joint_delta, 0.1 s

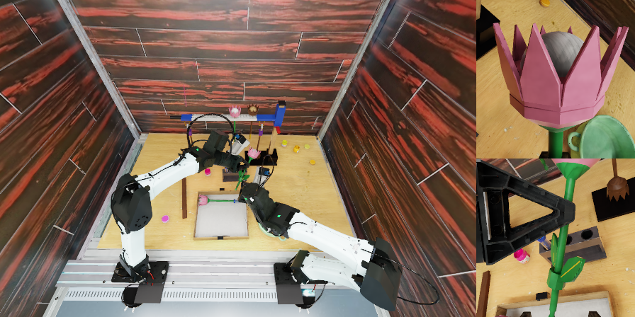R joints 52 63 43 -11 33 46, 277 -97 214, 86 23 -45, 3 -91 -41, 35. L joints -38 112 97 -24 31 -9, 373 -96 214, 20 -81 -55, -75 -49 44, 8. Camera -112 -47 859, 63 -2 -78, 0 -100 2

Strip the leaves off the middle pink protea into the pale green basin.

R502529525490506539501 L506496504531513500497
